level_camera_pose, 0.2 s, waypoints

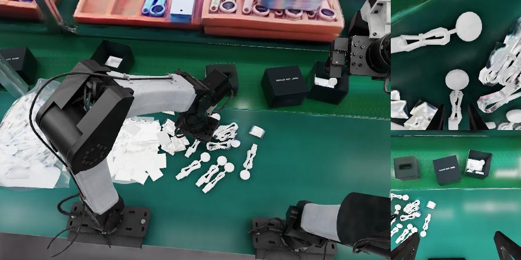R 310 400 355, 4 88 47, 100 0 -9, 95. L 9 684 358, 7 99 12, 89 -1 -47, 30. Camera 717, 0 88 48, 100 0 0
R577600339504588547600500491095 L502671340507599512589499453030

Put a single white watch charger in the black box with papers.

L502675340506599511589500454030
